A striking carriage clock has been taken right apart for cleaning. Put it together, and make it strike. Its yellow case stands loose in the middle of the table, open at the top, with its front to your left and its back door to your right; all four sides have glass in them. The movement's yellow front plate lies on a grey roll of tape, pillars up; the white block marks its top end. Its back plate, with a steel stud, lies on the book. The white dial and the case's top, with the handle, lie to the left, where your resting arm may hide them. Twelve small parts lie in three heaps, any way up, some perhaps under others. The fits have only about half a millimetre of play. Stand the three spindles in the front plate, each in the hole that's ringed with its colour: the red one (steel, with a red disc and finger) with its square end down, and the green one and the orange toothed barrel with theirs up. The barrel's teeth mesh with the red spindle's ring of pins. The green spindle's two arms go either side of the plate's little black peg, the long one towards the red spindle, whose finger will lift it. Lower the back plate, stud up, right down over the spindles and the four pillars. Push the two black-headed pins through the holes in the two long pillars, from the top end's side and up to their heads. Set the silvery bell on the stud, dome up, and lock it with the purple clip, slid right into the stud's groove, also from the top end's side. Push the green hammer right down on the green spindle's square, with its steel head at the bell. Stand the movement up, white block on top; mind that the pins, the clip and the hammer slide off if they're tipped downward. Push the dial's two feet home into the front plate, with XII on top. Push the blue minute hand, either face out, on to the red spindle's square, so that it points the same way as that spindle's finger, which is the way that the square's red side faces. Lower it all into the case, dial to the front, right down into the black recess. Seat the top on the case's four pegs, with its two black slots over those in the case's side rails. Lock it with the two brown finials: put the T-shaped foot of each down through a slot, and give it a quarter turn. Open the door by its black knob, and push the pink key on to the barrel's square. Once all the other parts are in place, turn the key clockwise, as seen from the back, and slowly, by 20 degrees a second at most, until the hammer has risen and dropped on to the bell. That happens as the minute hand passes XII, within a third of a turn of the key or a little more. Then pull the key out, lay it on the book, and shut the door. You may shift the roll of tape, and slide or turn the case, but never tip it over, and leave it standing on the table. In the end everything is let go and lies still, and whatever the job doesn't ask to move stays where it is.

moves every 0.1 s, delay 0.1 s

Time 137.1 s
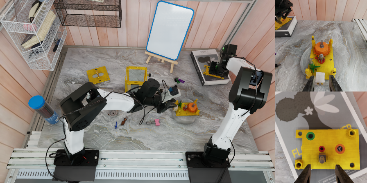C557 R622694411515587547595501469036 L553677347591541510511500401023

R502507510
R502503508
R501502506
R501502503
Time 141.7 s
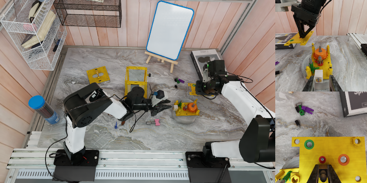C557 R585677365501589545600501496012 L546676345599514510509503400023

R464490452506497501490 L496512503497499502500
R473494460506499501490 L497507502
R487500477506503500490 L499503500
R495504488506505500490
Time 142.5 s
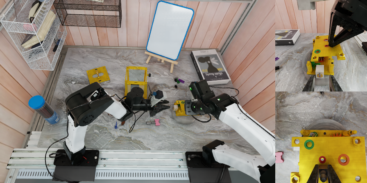C557 R570680343497590543600500506012 L545679346598516510510501401023

R499491512509502502490
R499491512509502502490
R499491512509502502490
R499491512509502502490
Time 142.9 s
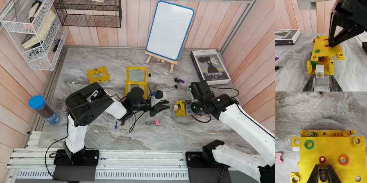C557 R570680343498590543600500505012 L545679346598516510510501401023

R498491511508502502490
R498493509507501502490
R498495506504501501490
R499498503
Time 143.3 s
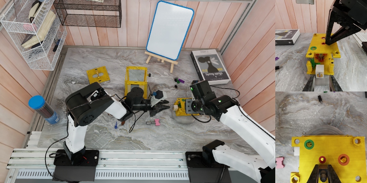C557 R570678345497587549600501503012 L545679346598516510510501401023

hold
hold
hold
hold
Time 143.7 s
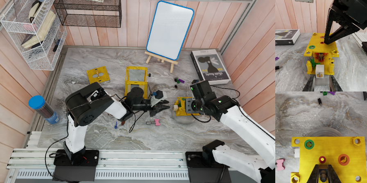C557 R570678346497586550600501503012 L545679346598516510510501401023

R499501500
R499502501
R500504502500499499490
R500505504
R500506503
R501507501
R501505500
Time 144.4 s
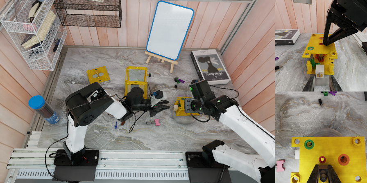C557 R570679347497586551600502503012 L545679346598516510510501401023

R501504500
R501502501
R501502500
R502503500
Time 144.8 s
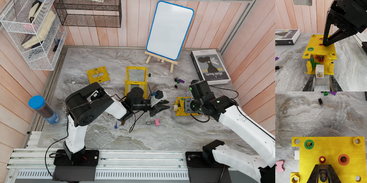C557 R569679347497586551600502503012 L545679346598516510510501401023

R502503500
R502502500
hold
hold
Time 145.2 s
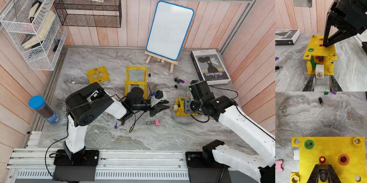C557 R570680347497586550600501504012 L545679346598516510510501401023

hold
hold
R502500501
hold
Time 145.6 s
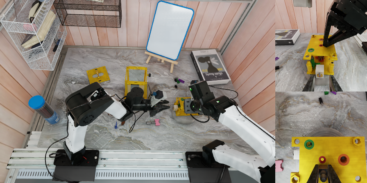C557 R570680347497586550600501505012 L545679346598516510510501401023

hold
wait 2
R499501499
hold
R498503499499499500490
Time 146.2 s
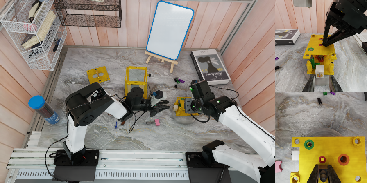C557 R570680347498586551600500504012 L545679346598516510510501401023

R497503499
R497504499
R498506499
R498506499
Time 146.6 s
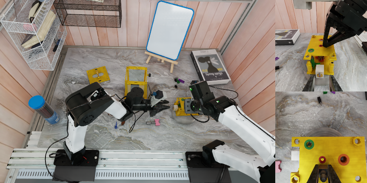C557 R570681347498587550600500504012 L545679346598516510510501401023

R498505500
R498504500
R498503499
R499503499
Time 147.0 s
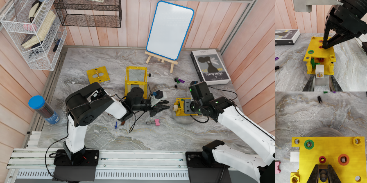C557 R570682347498586550600500504012 L545679346598516510510501401023

R499502499
R499502499
R499502499
R499501499
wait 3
R500501499
R500502499
R500504499
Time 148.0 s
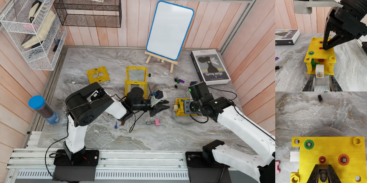C557 R570683347498587550600500505012 L545679346598516510510501401023

R500506499
R500507500
R500508500
R500506500
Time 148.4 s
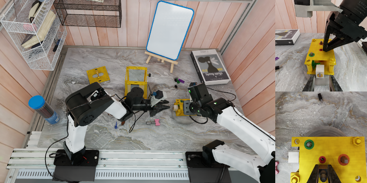C557 R570685347498587550600500505012 L545679346598516510510501401023

R500504500
hold
hold
hold
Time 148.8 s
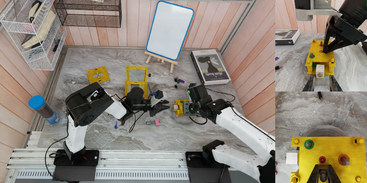C557 R570686347498587550600500505012 L545679346598516510510501401023

hold
R500503500
R499505500
R499505500
R500504500
R500503499
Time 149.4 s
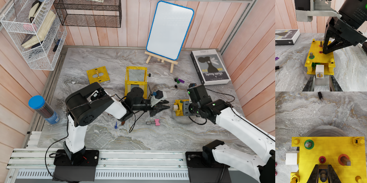C557 R570686347497586551600500505012 L545679346598516510510501401023

R500503499
R500503499
R500503499
R500503499
R501503498
R501503498
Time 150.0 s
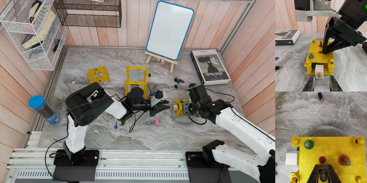C557 R570687347497586551600500505012 L545679346598516510510501401023

R501503498
R501503498
R500503498
R500503498
R501502498
R501501498
R501501498499499500514
R501501498
R500501498
R501501497499500500489
R501501497499500500488
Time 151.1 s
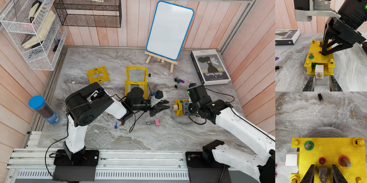C557 R569686348497586552600501505020 L545679346598516510510501401023

R502501497498500500493
R502501497
R501501496
R501501496
R501501496499499499522
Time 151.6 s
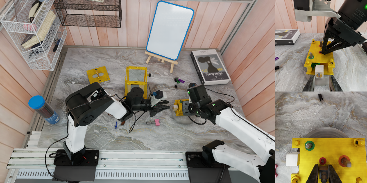C557 R569686348497586552600501505013 L545679346598516510510501401023

R501500497499500499522
R500500498499499500512
hold
hold
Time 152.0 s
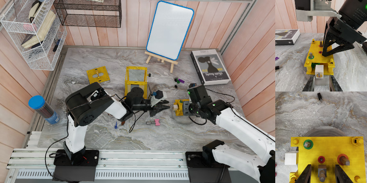C557 R570686347498586551600500504035 L545679346598516510510501401023

hold
hold
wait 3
R499497498
R499493496
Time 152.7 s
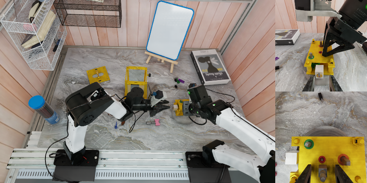C557 R570686347497586551600500505035 L545679346598516510510501401023

R501484491
R502474487
R502471490502502500500
R501470496505503501500
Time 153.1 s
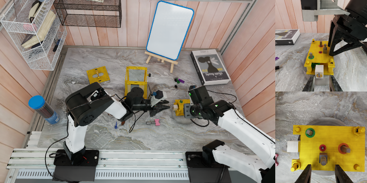C557 R570685342496589546600500508035 L545679346598516510510501401023

R499477516504504500535
R497481533504503499535
R493484559504501500518
R491489576504499500500
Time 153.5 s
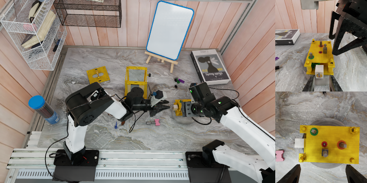C557 R569680343496590543600500508069 L545679346598516510510501401023

R493494590506496501500
R493498597509493502500
R500508596510492502500
R502511593511492502500
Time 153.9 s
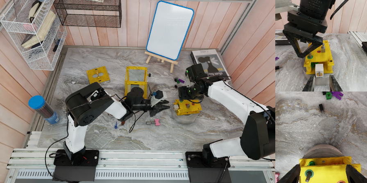C557 R570685365497593536600500509069 L545679346598516510510501401023

R503506576512493502500
R502500560512494502500
R500491540511496501500
R499487530511498500500
